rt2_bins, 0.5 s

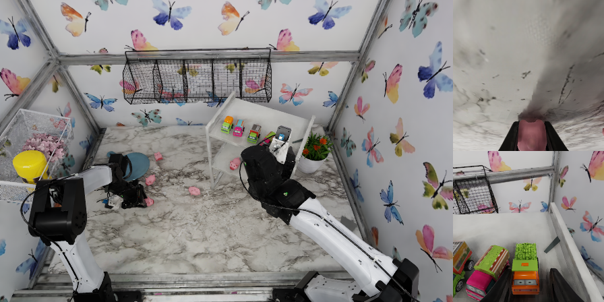R 331 -224 353, 88 -43 -21, -45 -90 -2, 39. L 343 257 16, 6 -35 -94, 98 18 0, 23. Camera -122 -61 893, 63 -1 -77, -1 -100 0

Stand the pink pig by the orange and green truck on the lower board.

0 128 128 128 128 128 128 140 128 128 128 128 128 128 196
